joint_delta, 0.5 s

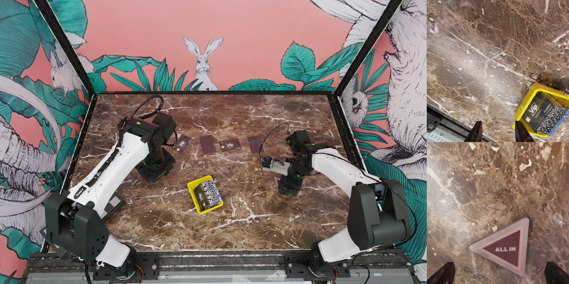R joints 10 91 56 -50 -8 -57, 273 -234 43, 5 15 -99, 92 -40 -1, 82. L joints -23 89 81 -82 0 -66, 245 199 158, -2 1 -100, 68 -73 -1, 30. Camera -93 42 893, 54 -2 -84, -1 -100 1

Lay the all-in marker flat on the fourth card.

R509520460563503511500 L500500500500500500499
